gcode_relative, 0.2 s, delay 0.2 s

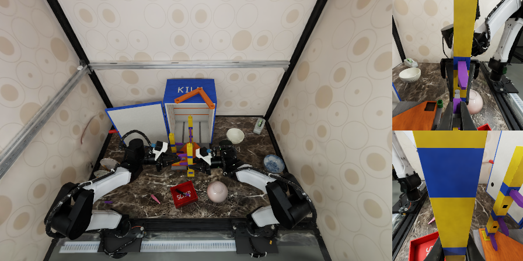R 234 -15 204, 1 99 -17, 100 -1 0, 22. L 239 46 248, 1 -100 -5, -100 -1 2, 9. Camera -145 -36 907, 64 0 -77, -1 -100 0

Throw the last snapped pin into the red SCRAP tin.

T1 G91 G1 X0.0 Y0.0 Z0.0 A0.0 B0.0 C0.0 S0.0
T2 G91 G1 X0.0 Y5.5 Z-0.2 A0.0 B0.0 C0.0 S0.0
